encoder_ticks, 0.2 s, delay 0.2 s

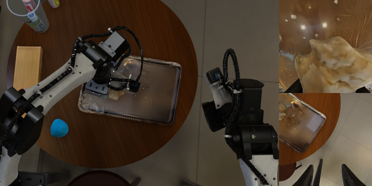R joints 6 66 58 -55 -11 -20, 269 -250 179, 43 23 -87, 48 -88 0, 48. L joints -36 126 97 -63 3 67, 329 60 26, -5 -2 -100, -97 22 4, 69. Camera 103 -68 1091, 19 2 -98, 8 -100 0
2115,2800,2713,1423,1925,1819,48,1636,3487,3157,1337,2078,2808,69

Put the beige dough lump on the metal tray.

2115,2800,2713,1423,1925,1819,50,1633,3479,3148,1366,2076,2805,84
